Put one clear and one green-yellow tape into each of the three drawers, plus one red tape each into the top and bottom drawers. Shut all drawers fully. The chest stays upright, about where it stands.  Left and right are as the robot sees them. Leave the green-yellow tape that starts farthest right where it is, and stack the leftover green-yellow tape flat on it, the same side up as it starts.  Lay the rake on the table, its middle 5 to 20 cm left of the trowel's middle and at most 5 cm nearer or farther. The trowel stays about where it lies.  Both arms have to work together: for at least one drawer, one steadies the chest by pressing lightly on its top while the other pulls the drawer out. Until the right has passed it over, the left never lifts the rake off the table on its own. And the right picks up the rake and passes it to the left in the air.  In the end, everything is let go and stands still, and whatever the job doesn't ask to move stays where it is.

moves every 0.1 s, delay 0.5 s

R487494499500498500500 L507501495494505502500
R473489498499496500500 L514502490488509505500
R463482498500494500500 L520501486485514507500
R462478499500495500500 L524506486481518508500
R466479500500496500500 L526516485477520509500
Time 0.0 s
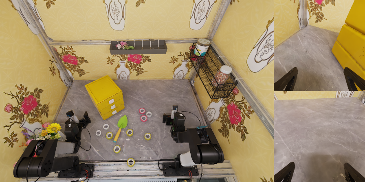C550 R558710371498549587600503501090 L395696363477522595595485527091

R466481499499497500500 L528521483476522509500
R467483498498497500467 L529519481478523508473
R466482498499497500467 L530515480480525508473
R466480498499498501483 L530510481483526507486
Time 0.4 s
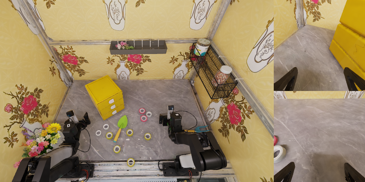C550 R550709370492550586600503507090 L397693360480525595597489523091

R466479498500498501500 L530507481486527506500
R466478499500498501500 L529505480488528505500
R466477500501497500500 L529502480490529504500
R466477500501497500500 L528499481493529503500
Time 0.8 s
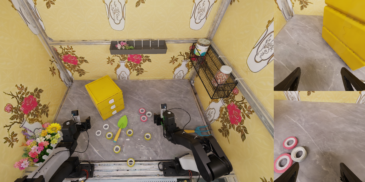C550 R536702369484550585598503517066 L405697355496544590600499504072

R465478499501497500500 L529497482495530502500
R465480499501497500500 L530497481497530501500
R465482499501497500500 L530496481498530500500
R465481499501497500500 L530495481500531499500
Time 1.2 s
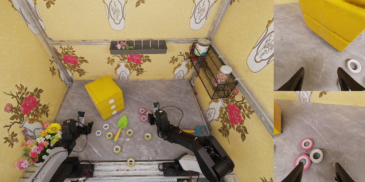C550 R523697367477551583597503525058 L413700350515558580598503480064

R464480500501497500500 L529495482501531497500
R463479500502496500500 L529494482503530496500
R463479500502496500500 L530493482505530495500
R463480499502496500500 L530491482507530493500
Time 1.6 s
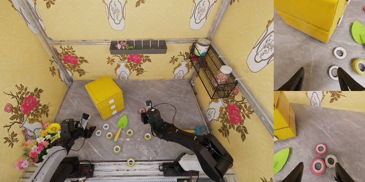C550 R510690366471550582595503532058 L420702345533564570589503455064

R463480499502496501500 L530491482508530492500
R462479499502496501500 L529490482509529490500
R463479499502496501500 L529491481510529489500
R462479499503496501500 L522490486509521491500
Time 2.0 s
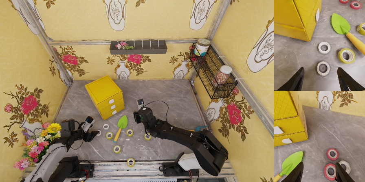C550 R497685365465549580592503539058 L427704339551565556574500433064

R462479499503496501500 L515490491507514493500
R464480499503496500500 L509489495505508495500
R469482500503497500500 L507491496504506496500
R474484500503497500500 L506492496503504496500
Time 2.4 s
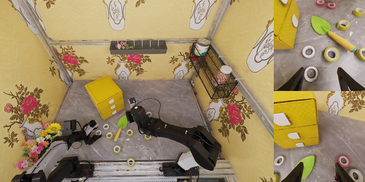C550 R485680363459548578589503545058 L435705334567560543554499416064

R484489501 L505493497502504496500
R486491501 L504494497501503497500
R487491500502499499500 L503496498500502498500
R485490500503499499500 L502498499
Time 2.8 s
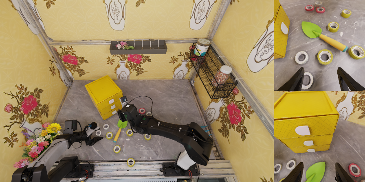C550 R472674362453545576586503551058 L438704332574556537544501410064

R487491500503499499500
R488491501
R489491501502499500500
R489491501
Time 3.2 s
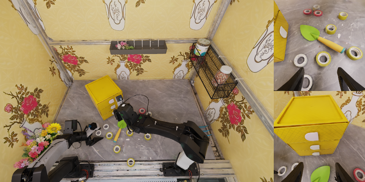C550 R467672362451545575585503553058 L439703332576553536542502409064

R489491501502499500500
R491493501
R493494501
R496495500
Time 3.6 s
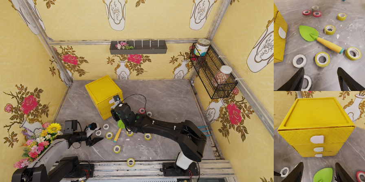C550 R463670362450544575584502555058 L439703331577553535541501409064

R496495500
R495495500
R496495501
R496495501
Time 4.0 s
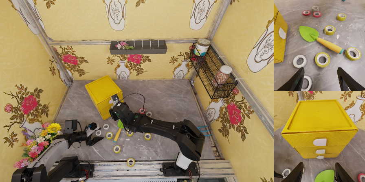C550 R462669362449543575583502555058 L439702331577553535541501409064

R498497501
hold
hold
hold
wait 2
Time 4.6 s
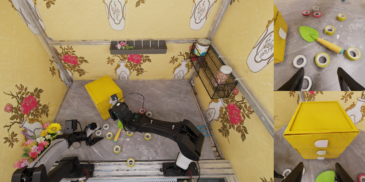C550 R461668362449543575583501556058 L439702331577553535541501409064

R496506509500499500500 L509508501501498500500
R492512517500498500500 L518516503501497499500
R488515524500497500500 L521521504501495499500
R486514528501496501500 L516520509501492499500
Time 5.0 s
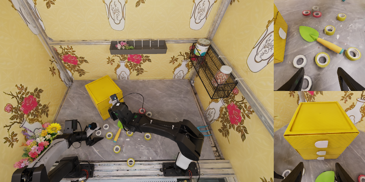C550 R460668362449543575583501556058 L439702331577553535541501409064

R486505527502496502500 L509513515503491499500
R485498523502496504500 L506510516505491499500
R486494519502497504500 L504508515505493500500
R488493517502497504500 L504508513505495500500
R493495512501498504500 L503509512505496500500
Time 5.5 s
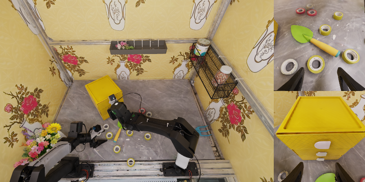C550 R458674366450545574583499556058 L446708329579553532539498408064

R497497508501498503500 L503510509505497500500
R499497505500499503500 L503510507505497500500
R499496504501499503500 L503508508506497500500
R499496505 L503508508506497500500
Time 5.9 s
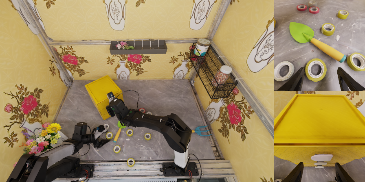C550 R454676372449545573581498558058 L449712331577553535543497410064

R499496505 L503508508505497500500
R499498504500499502471 L501504507505498500500
R499499503500500501471 L500500506505498500500
R499499501500500501485 L498499504504498500500
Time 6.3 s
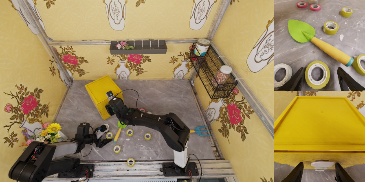C550 R453676374448544573581498559058 L450716333577553535544497410064

R499499500500500501493 L497500502503498500500
R503499494500500501493 L497501501503498500500
R508499488500500501493 L497501500502498501500
R515500478 L497501500
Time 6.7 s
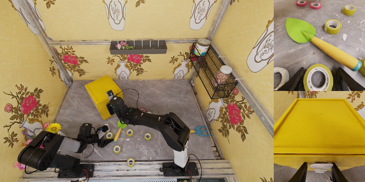C550 R453675375447543573581499559040 L452719334577553536544498410064

R522500469 L498501500
R526500464 L499500500501499500479
R527500463 L500500500501500500479
R526500463 L501499500501500500488
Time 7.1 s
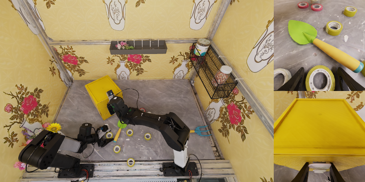C550 R453675375447543573581499559037 L452718335577552538545499411064

R527501462 L501500500
R526500463 L498494498
R526500463 L494487497
R523500467 L488476493500500500506
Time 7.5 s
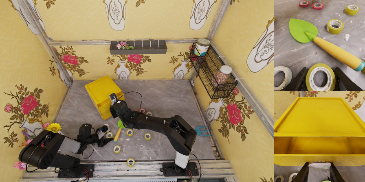C550 R458675368446542573580499560037 L451719335576552539546501411052

R521500470 L484472489
R516500476 L485468487496502500500
R514500481 L488469485493503500500
R512500483 L491469483491503500500
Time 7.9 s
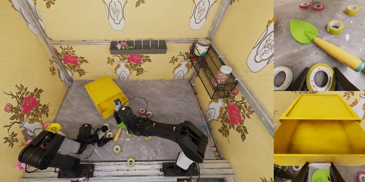C550 R465675358446542573580499560037 L451718335576551541546502411048

R510500486 L495481483491504500500
R508500488 L496478485492503499500
R507500491 L496473489493503498500
R507500491 L495461494496502498500
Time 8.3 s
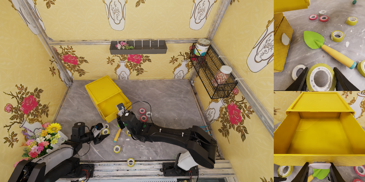C550 R470675352447542573581499559037 L446705337574547548550509414048

R507500491 L498467495499502498500
R507500491498500500522 L499466494499502497500
R506500493498500500522 L499466493498502497500
R504501496499500500515 L497456497499501497500
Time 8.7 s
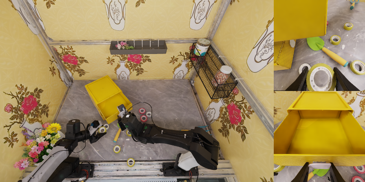C550 R471675350447542573581499559037 L444696335574548547551506414048

R503506498 L499463497500502497500
R502509499499500497500 L500465497500502497500
R501505500 L500466498499501497500
R500503500 L500455501500501497500
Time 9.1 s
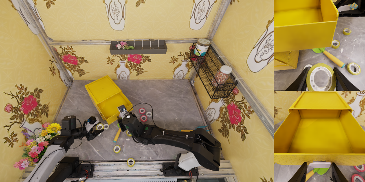C550 R472674348446542573581500559051 L442686336573548548552505415048

R500502501 L500463501501501497500
R502500498 L506469506499501496500
R504498495 L512474511498500496500
R505497494 L513472514499499496500
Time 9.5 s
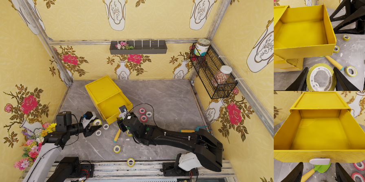C550 R473674347446542573581501559058 L441674337573545551554507416048

R507490493 L518474522502498497500
R508483493 L520478529503496497500
R519486501495501497500 L524482535504495497500
R529491509489500493500 L525481539506494497500
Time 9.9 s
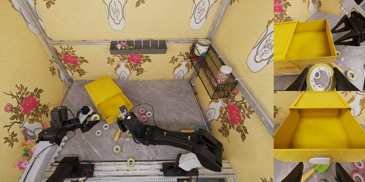C550 R473675347446543573580500559058 L441663340573543553555509417048

R533500518486499492500 L524481541507494497500
R533507522486498492500 L525479541508494497500
R529517519486495491519 L525477542509494496500
R525520518486493491519 L526477541509494496500
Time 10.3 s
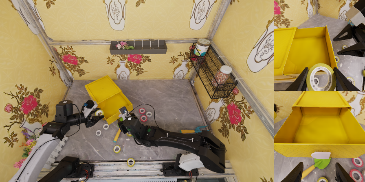C550 R474674345446544572580500560058 L447659344575542551554505416048

R522518520487492492510 L517479530507495497500
R520519521487492493500 L508480520507496497500
R519520521488492493500 L501481511506497498500
R519520521488492493500 L500483507505498498500
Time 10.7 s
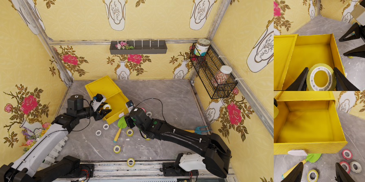C550 R486674351453556568582501557063 L457660356574542552556505417048

R516521522488491492500 L501485505504499498500
R515522523488491492500 L501486505504499498500
R511524524488491491500 L501488504503499499500
R510526524488492490500 L501493502
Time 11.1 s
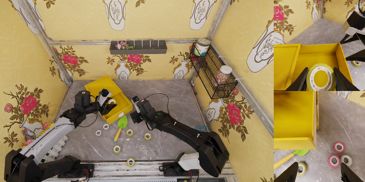C550 R495681358458568560582501557077 L462659363573540556559506419048

R505517516492493493500 L500497501
R505516515492494494500
R505514514493495495500 L500503499
R504514519493495495500 L500502499
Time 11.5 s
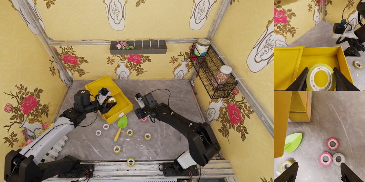C550 R503690368464580548580501560077 L462656364572537558560508420048

R504511512494496496500 L500502499
R504510508494496496500 L500502499
R503507507495497497500 L500502499
R503507510495497497500 L500502499
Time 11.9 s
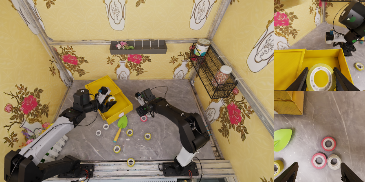C550 R505697374469587538578500563077 L462654365572536559560509421048

R504508509495498498500 L500502499
R505508508495498498500 L500502499
R505508507496498498500 L500502500
R504507508496498498500
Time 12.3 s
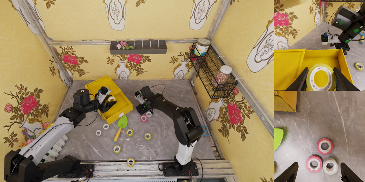C550 R506701378473590533576499565077 L462654365572536559560509421048

R503507507496498498500
R503505506497498499500
R503503504497498499500
R503501502
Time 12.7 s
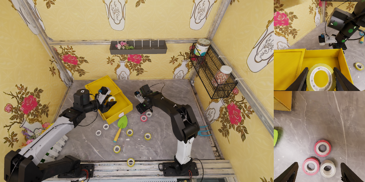C550 R506703380476592530576499565077 L462654365572536559560509421048

R503501503
R503501502
R503502502
R502501502
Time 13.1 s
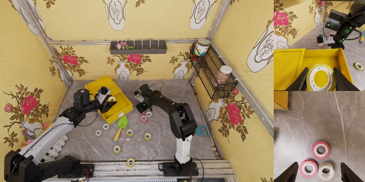C550 R506705382477593528575499566077 L462654365572536559560509421048

hold
hold
hold
hold
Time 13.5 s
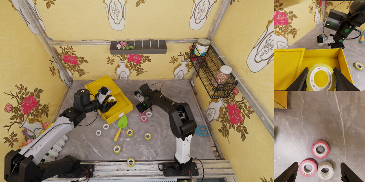C550 R507705382478594527575499567077 L462655365572537559560509421048

hold
hold
R498512502 L506512502499501501500
R498524504 L512524505497501501500
